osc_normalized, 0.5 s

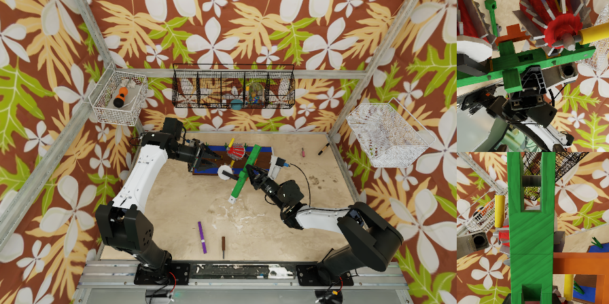R 334 -24 236, 74 65 14, 54 -46 -71, 22. L 312 107 303, 5 -90 -43, 42 -37 83, 32. Camera -109 64 874, 63 0 -78, 0 -100 1

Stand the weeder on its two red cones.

[0.000, 0.003, 0.001, 0.011, -0.001, 0.014, 1.00, 0.001, 0.048, 0.052, -0.017, -0.013, -0.007, 0.30]
